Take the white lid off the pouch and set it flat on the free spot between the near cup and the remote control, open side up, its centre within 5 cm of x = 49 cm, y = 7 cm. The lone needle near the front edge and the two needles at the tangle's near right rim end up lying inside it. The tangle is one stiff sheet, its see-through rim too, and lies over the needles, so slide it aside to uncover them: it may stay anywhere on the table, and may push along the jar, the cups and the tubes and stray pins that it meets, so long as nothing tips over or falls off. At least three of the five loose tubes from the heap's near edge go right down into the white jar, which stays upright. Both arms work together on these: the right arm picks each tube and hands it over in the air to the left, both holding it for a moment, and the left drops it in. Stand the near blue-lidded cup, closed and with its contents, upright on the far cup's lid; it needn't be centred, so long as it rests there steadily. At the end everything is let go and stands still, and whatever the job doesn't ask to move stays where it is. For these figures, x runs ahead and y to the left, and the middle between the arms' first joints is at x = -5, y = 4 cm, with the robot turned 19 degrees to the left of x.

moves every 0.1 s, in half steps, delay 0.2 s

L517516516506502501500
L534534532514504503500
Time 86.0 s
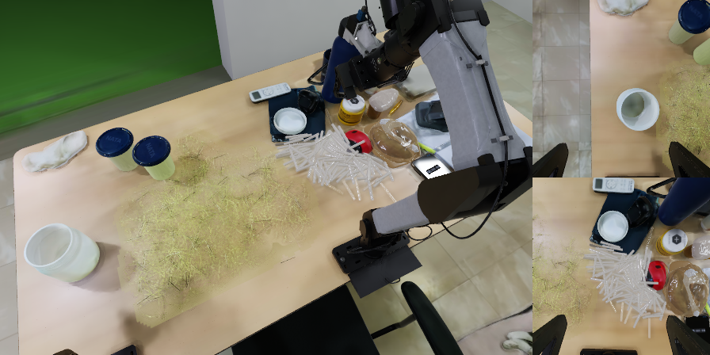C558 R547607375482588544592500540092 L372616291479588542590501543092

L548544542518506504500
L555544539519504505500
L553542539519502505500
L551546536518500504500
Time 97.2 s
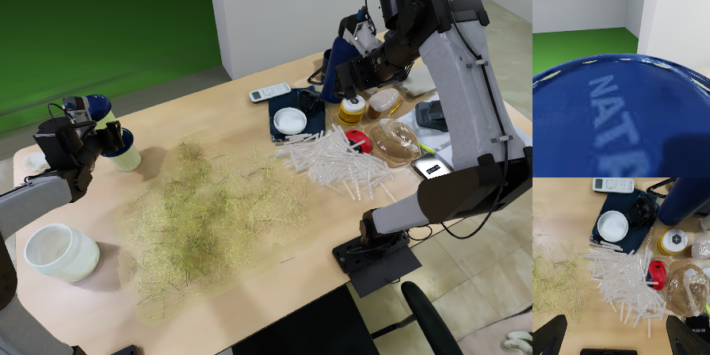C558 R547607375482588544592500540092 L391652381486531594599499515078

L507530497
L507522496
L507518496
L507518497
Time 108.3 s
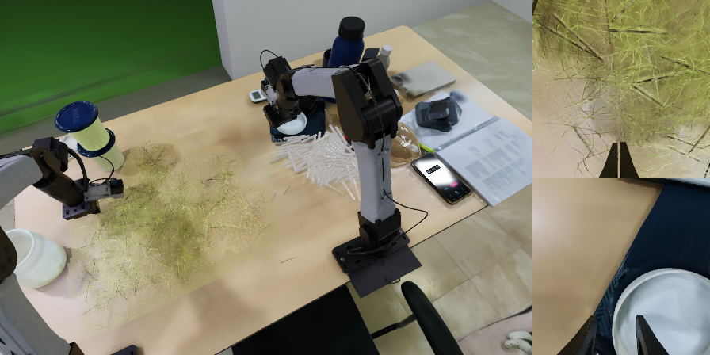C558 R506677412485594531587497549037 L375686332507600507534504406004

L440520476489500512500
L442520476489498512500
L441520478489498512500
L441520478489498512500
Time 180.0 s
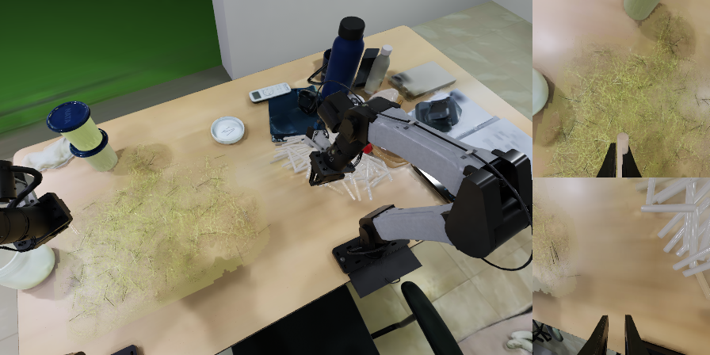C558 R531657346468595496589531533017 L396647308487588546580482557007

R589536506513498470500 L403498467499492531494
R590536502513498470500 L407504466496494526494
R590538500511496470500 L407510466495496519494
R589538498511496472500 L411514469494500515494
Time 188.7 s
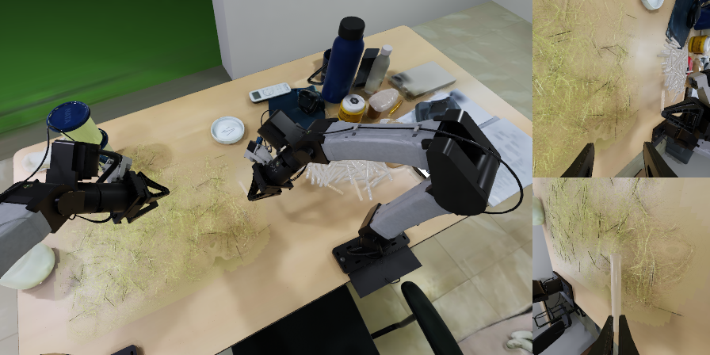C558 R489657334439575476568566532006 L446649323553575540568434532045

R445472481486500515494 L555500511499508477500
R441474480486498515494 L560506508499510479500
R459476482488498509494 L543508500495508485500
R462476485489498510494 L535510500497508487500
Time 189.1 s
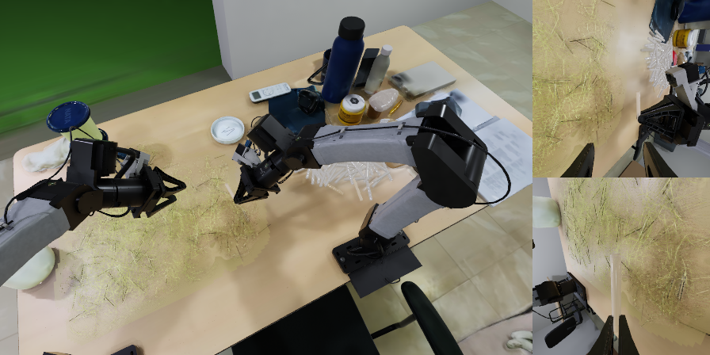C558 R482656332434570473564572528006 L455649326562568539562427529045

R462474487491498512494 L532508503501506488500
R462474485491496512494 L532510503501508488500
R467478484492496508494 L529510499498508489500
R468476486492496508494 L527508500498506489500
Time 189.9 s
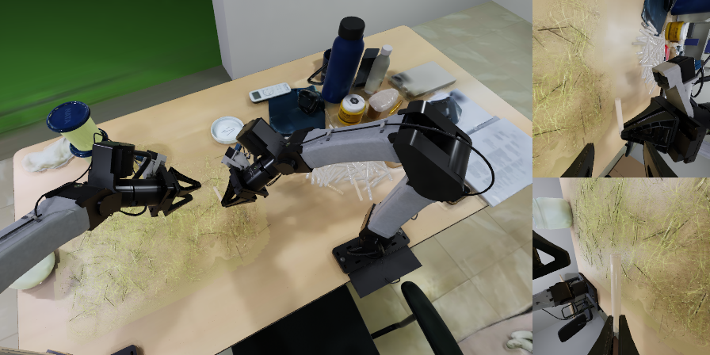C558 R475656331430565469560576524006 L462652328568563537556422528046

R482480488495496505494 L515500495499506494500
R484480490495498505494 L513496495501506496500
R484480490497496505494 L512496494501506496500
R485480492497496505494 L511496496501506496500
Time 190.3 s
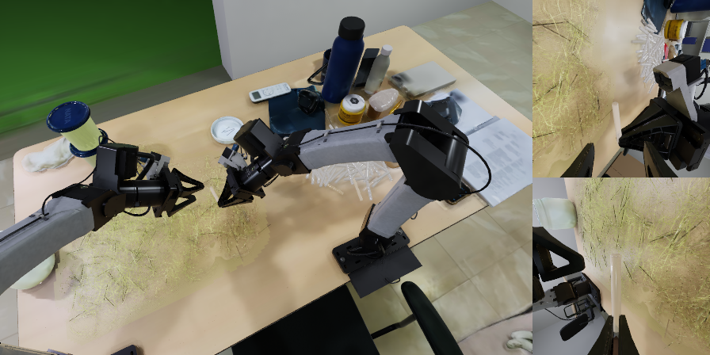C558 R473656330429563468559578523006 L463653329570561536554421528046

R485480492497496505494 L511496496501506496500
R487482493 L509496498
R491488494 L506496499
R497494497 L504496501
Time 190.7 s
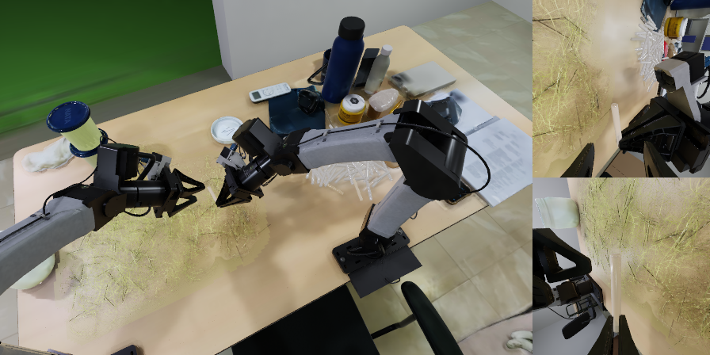C558 R472655330428562467557579523006 L464653328571561535554420528046

L501496502
hold
hold
hold
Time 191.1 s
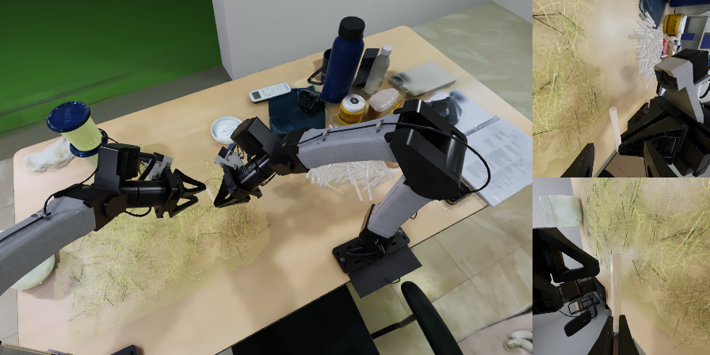C558 R471654329428561466557579522006 L464653328572560534553420527046

hold
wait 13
L509510504494494499500
L517518508489490495500
L519524508485488494500
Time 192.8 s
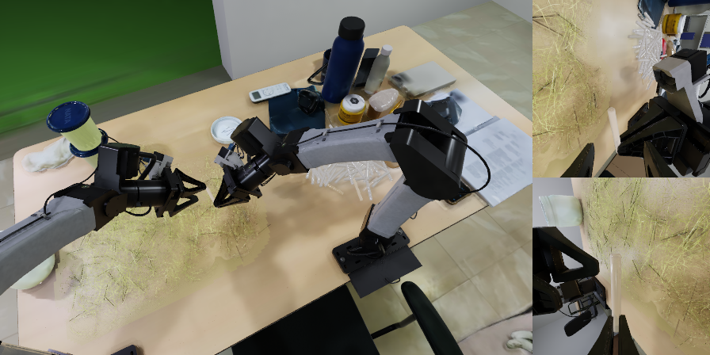C558 R471653329428561466556579522006 L465653328572560535553420526046

L513524505483486494500
L511520505486488497500
L510518502490492500500
L512522501492494500500
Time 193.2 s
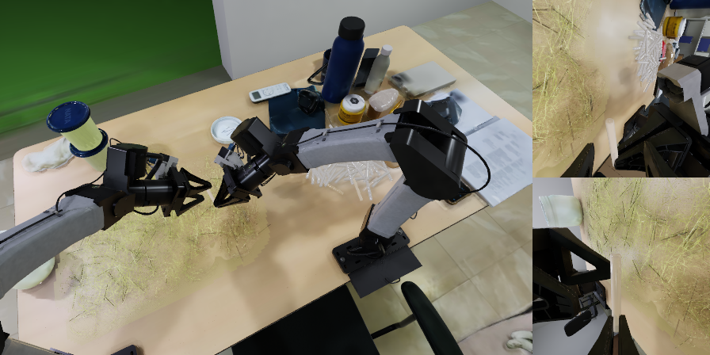C558 R471653329428561466556579522006 L468654330573559535550419531046

L511518505494494501500
L511518505496494501500
L507514504496494501500
L501510502496496501500
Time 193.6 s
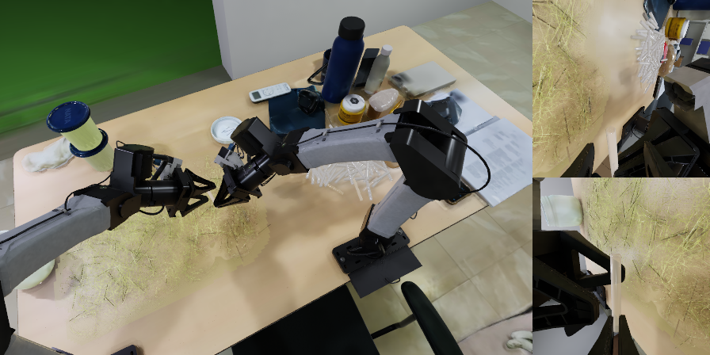C558 R471653329428561466556579522006 L470656331573559534549420534046

L498508500496496501500
L498506501
L498504501
L498504500
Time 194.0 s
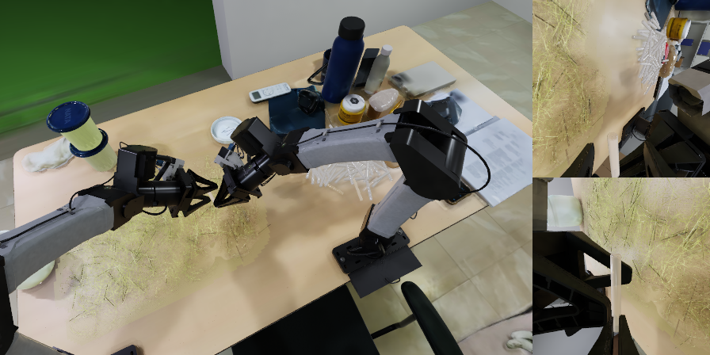C558 R471653329428561466556579522006 L471657331573559534549420534046

L500504500
L500504500498496501460
L500504500498498501460
L500502498500500500478
L504494499502502499494
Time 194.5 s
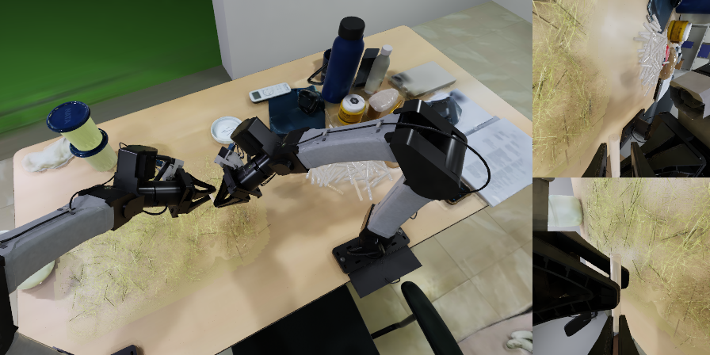C558 R471653329428561466557579522006 L470658331572560535549421536015

L504496499500502498494
L505496497500502498494
L505496497
L504494499
L504496499
L504496499
L502496499
L504496499
L504496499
L504496499
R500500498500500500518 L502496499
R500500498500500500518 L502496499
R500500498500500500513 L503496497
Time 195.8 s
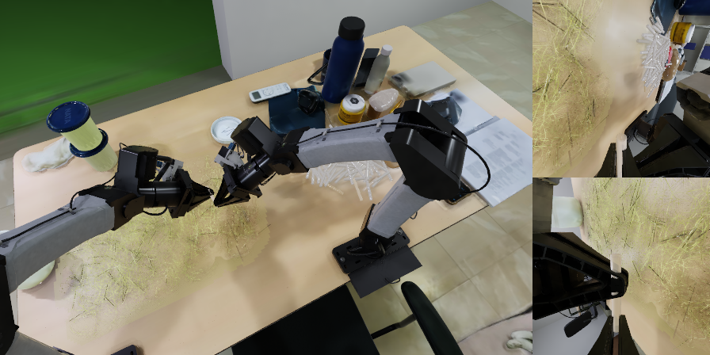C558 R471653329428561466557579522008 L470658331571561535550421536007

hold
L494500501
L495500503
R521488509 L473486492
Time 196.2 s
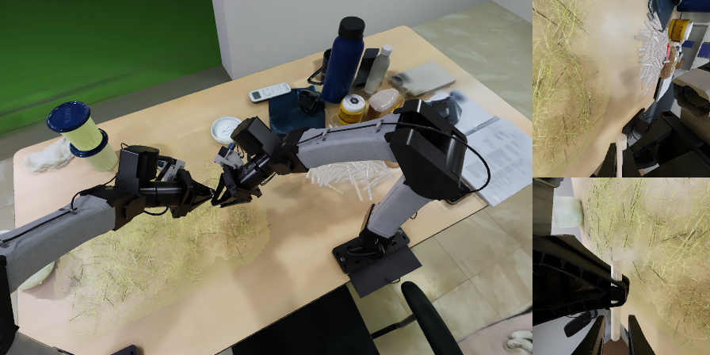C558 R471653329428561466556579522023 L471658331573560534549420536007

R539474517 L451470482
R559470522503502495500 L430458475506496510494
R565466529507502496500 L417450479510494517494
R567478528510502494500 L413464476511494525494
R565488528512504493500 L408480481511492531494
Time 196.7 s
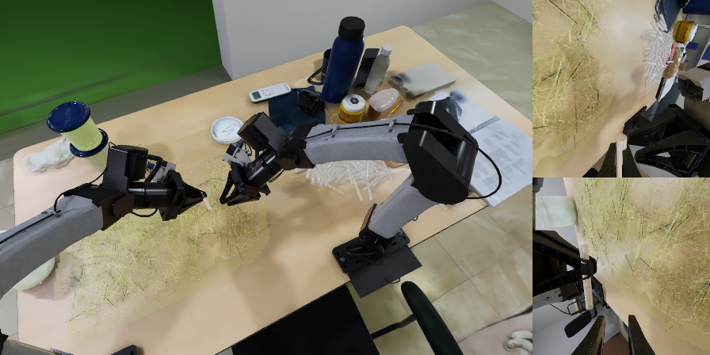C558 R478652330431564466561576520023 L465654327571563532550423540007

R568496526513504489500 L404482488514490538494
R572506527514506485500 L402480490515490540494
R575514530515508481500 L399478491515490542494
R576516528515508481500 L397478493515488542494
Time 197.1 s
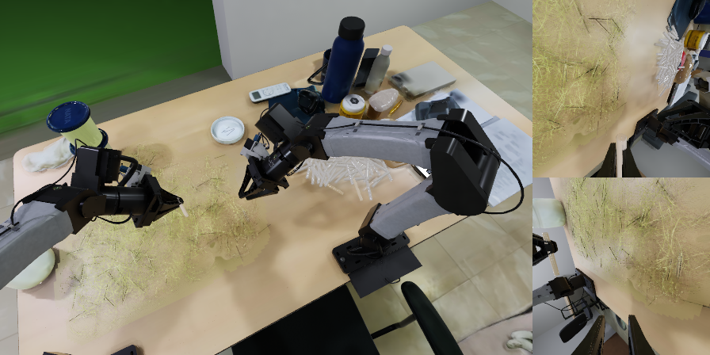C558 R489651333436570470568571521023 L453652321560572534558431543007

R578518526515508479500 L396480490515488542494
R580522525515508479500 L396482488512488544494
R583526523514508476500 L394482486510488545494
R585528522512508476500 L394482486510488545494
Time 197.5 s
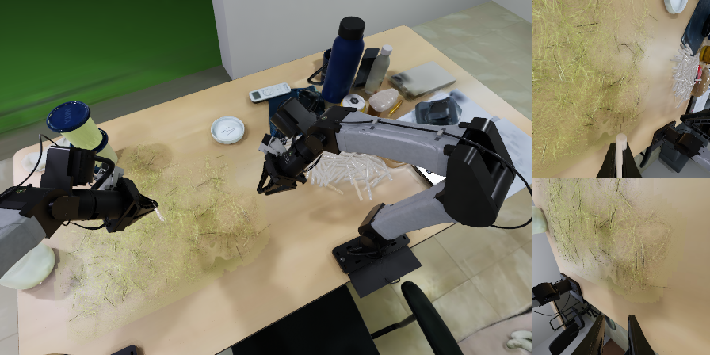C558 R499651337442578477576562521023 L439650318545581538567441545007

R588530520510508474500 L393482483510488545494
R588530520510508474500 L391480481508488545494
R588530518510508474500 L392480479506488546494
R589530516510508474500 L392480479506490546494
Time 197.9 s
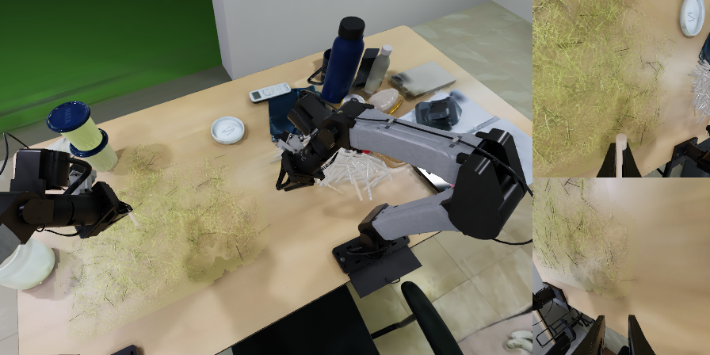C558 R511653340451586484583552519023 L426649315527587542574453548007

R589530514510506474500 L392482477506490546494
R589530514510506474500 L391482475504488546494
R589532513509506471500 L392482471502488546494
R590532509509508471500 L390484468499488547494
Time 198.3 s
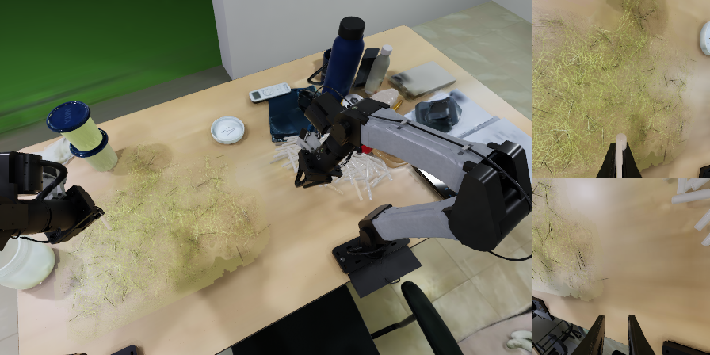C558 R523655344461591491590540517023 L412648312508589545579466552007

R591532507509508471500 L391486466500488545494
R591530505509508471500 L391488464498488545494
R591530505507506471500 L394496463496490542494
R592530503505506470500 L396502462495490540494
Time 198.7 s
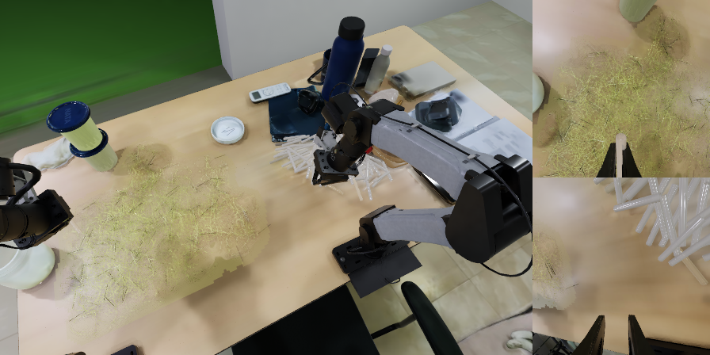C558 R534658347471596499595529514023 L397645310489587547580480556007

R593530499507506471500 L397512458492492533494
R594530495507508471500 L399518458491494529494
R592530493506508473500 L402522461491496522494
R591532490504508472500 L409528460490500518494
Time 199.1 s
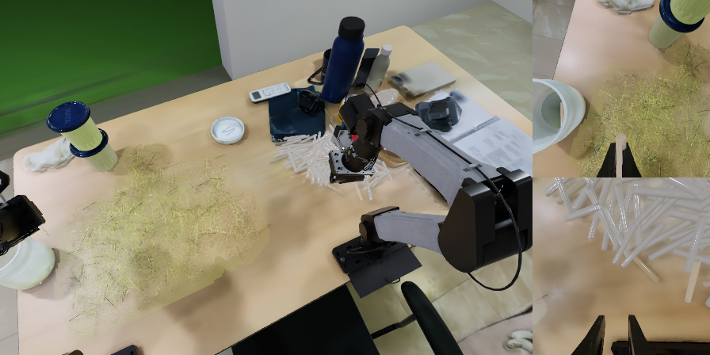C558 R546661349483598506598517509023 L380644307472583548579491561007

R583536486504506474500 L420532465489502512494
R571536488503504476500 L435538471488504506494
R558534489503502480500 L450540478489506502494
R540526489499500485500 L469536483490506500494
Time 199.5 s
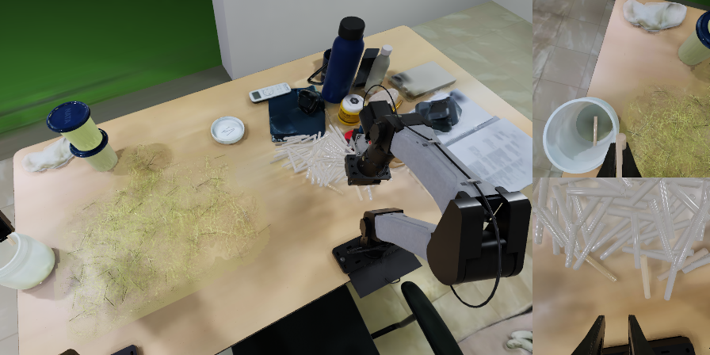C558 R558664350494599512600505503023 L365645302462580547576499565007

R528528486496500491500 L477534484490506498494
R520532486496500493500 L477532484492504498494
R516534485495502495500 L473528485494502499494
R512532482495502497500 L476526486
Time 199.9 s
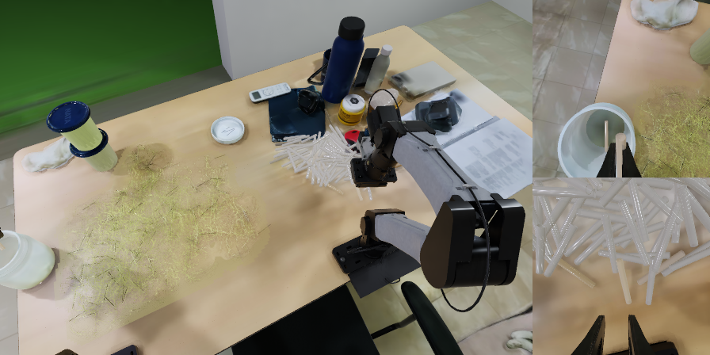C558 R563667350500599515600499503023 L359647301463581546577500563007

R512528482495502497500 L480524487494502499494
R512528482493502496500 L480522487
R512528484495502497500 L478522487
R512528484495504497500 L478520487
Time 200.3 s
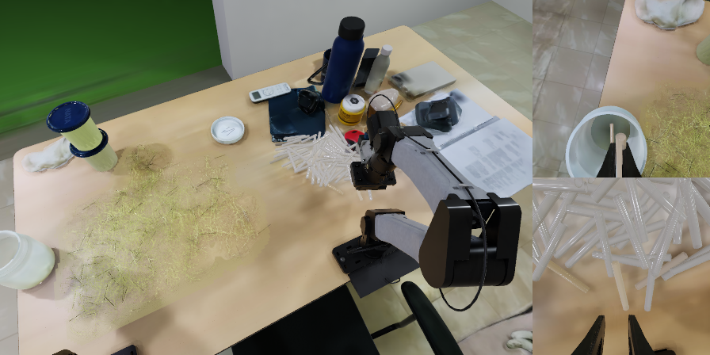C558 R563670350501599515600499504023 L356649300463581545578500563007

R512524482493504496500 L484516490
R510518484493504496500 L490514491
R510516484493504496500 L492512492
R509514486495504497500 L492512492
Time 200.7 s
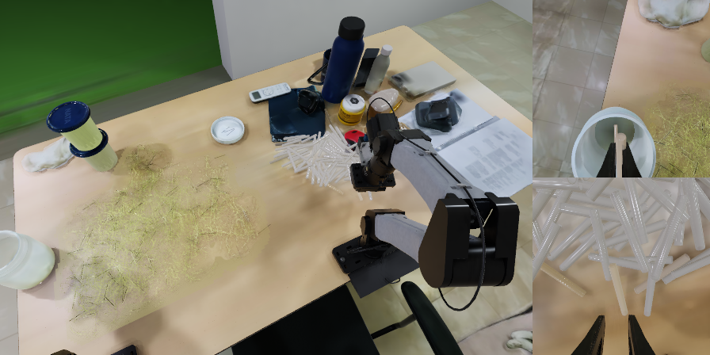C558 R564672350501599516600498504023 L354650299463581545578500563007

R508514485494504499500 L492512492
R508514483494504499500 L496512493
R507512487494502499500 L497510493
R504506493 L499510494
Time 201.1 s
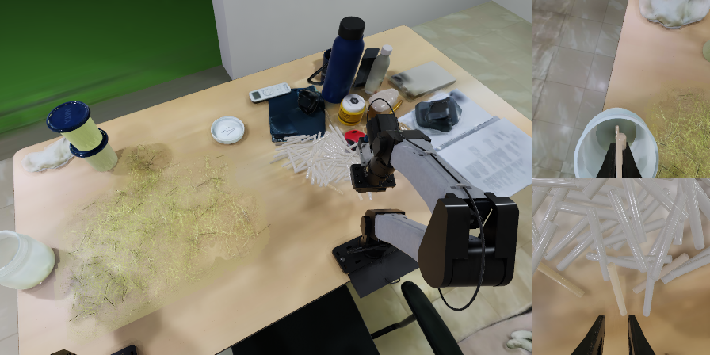C558 R564673349502599515600498503023 L353650299463581545578501562007

R503502497 L501508496
L501508496
L500504498
hold
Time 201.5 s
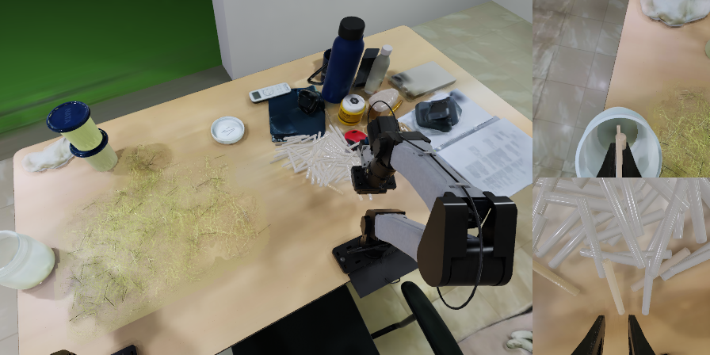C558 R565674349502599514600497502023 L352651299463582544578501562007

hold
hold
R501506496500486500500 L500512498
R501512494500470500500 L500524498
R501512496500472500500 L500522498
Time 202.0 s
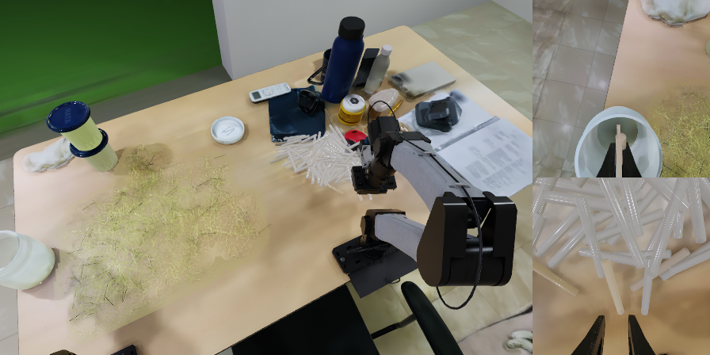C558 R565674348503599514600497503023 L352651299464582544578501562007

R498512501502468500500 L500520498
R497512503503468503500 L500518500
R496512501501468502500 L500520498
R494508501501474504500 L500514498
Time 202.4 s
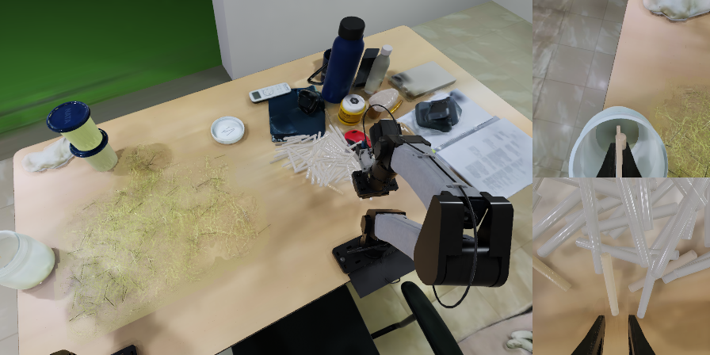C558 R566676347503599513599495516023 L353655298464582544578501562007

R493510503503482505500 L500506500
R493512504503488505500
R491516504503490505500
R491514504501494504500
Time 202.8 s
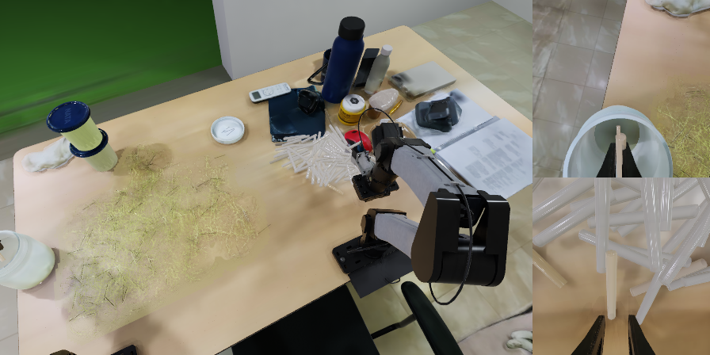C558 R567678346502599513596495527023 L353657298464582544578501562007

R491508502501496504500
R491502504501498504500
R492500506503498505500
R492500506503498505500
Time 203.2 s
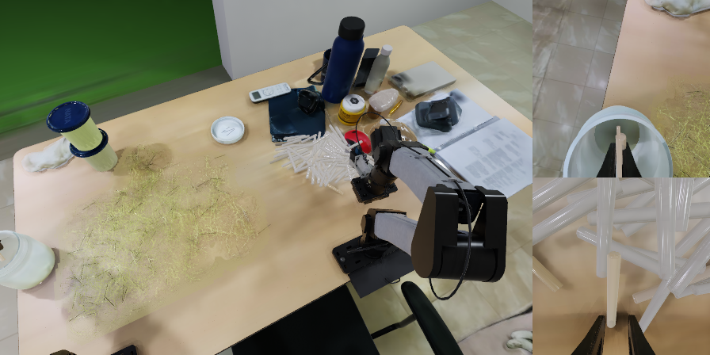C558 R567681346501599512596495529023 L353657298464582544578501562007

R492500506503498505500
R493500503
R493500503501500504477 L500500500500500500540
R496500501501500502477 L500500500500500500540
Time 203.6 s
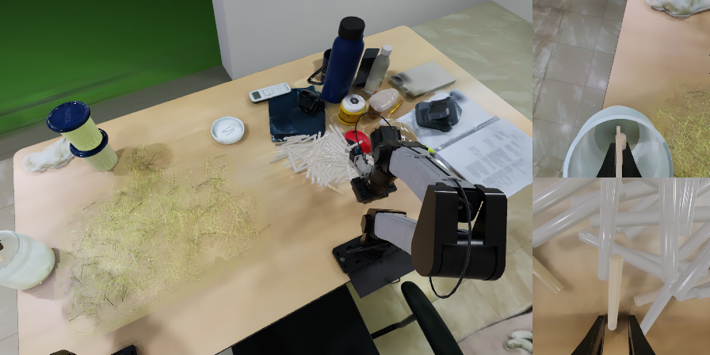C558 R566681346500599512595496530023 L353657298464582544578501562007

R498500501500500500494 L500500500500500500526
R500500500500500500494
R500500500500500500494
hold
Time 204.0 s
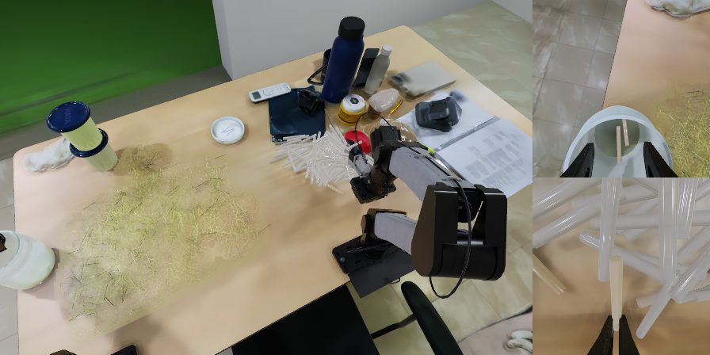C558 R566681347499599513595497530007 L353657298464582544578501562046

hold
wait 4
R504482491 L513474505
R506466481 L527448508
R505440489 L540428515502500499500
